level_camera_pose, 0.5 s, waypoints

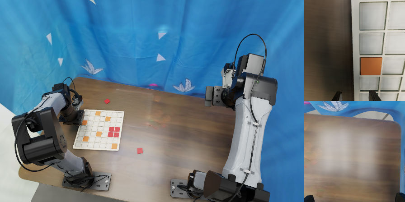R 264 534 356, 4 89 45, 100 0 -9, 92. L -350 794 381, -2 100 6, 100 3 -6, 31. Camera 836, 2 84 55, 100 -2 0
R566634339504589545600500491092 L412699345498600506600503494031

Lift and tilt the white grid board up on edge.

L413705343501600496600499495030
